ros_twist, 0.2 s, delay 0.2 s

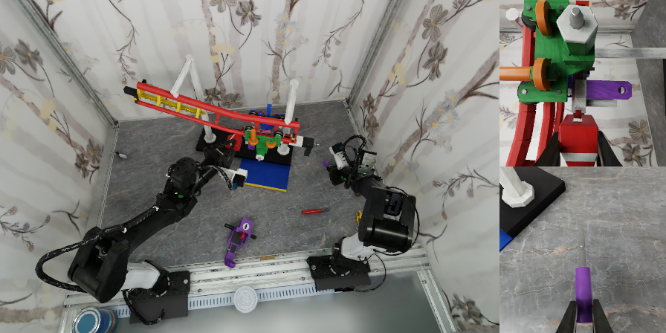R 351 -358 65, 69 24 -69, 33 -95 0, 15. L 342 15 291, 67 -74 1, 2 1 -100, 32. Camera -129 -4 961, 50 -3 -86, -10 -99 -2

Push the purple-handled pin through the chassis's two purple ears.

right_twist: {linear: {x: 0.000, y: 0.000, z: 0.000}, angular: {x: 0.00, y: 0.00, z: 0.00}}
right_gripper: {position: 0.001}
left_twist: {linear: {x: 0.000, y: 0.001, z: -0.003}, angular: {x: 0.00, y: 0.00, z: 0.00}}
left_gripper: {position: 0.016}
